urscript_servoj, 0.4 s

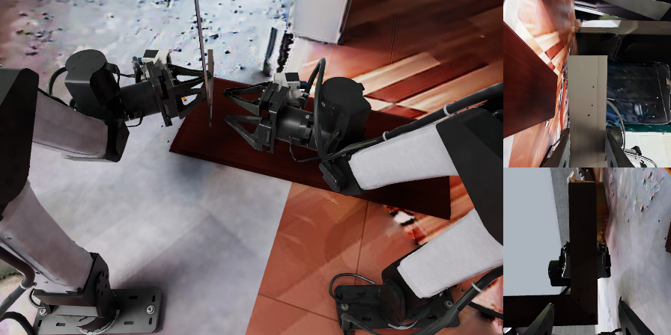R joints 27 89 26 61 -39 91, 292 23 188, 39 92 -2, -4 -1 -100, 59. L joints -4 97 34 62 66 -91, 348 73 189, 35 -94 0, 3 1 100, 33. Camera -106 2 617, 54 -2 -84, -2 -100 1
servoj([0.4782, 1.5556, 0.4586, 1.0571, -0.6791, 1.5819]) # right
rq_move(92) # right
servoj([-0.0637, 1.6867, 0.5876, 1.0879, 1.1596, -1.5878]) # left
rq_move(164) # left

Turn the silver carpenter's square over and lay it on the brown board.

servoj([0.5176, 1.6196, 0.5309, 1.0616, -0.6123, 1.5879]) # right
rq_move(107) # right
rq_move(255) # left
